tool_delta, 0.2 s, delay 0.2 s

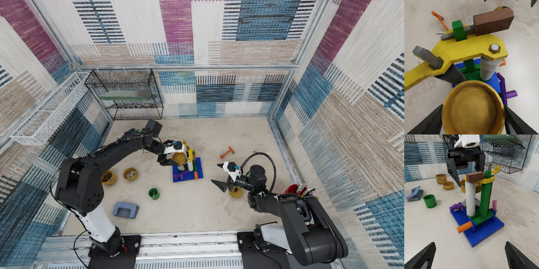R 61 666 302, -91 14 40, 41 2 91, 81. L -127 663 384, 69 72 0, -8 7 -99, 70. Camera 794, -1 78 62, 100 1 0

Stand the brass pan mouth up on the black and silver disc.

R500500500500500500501 L483508522496497494460
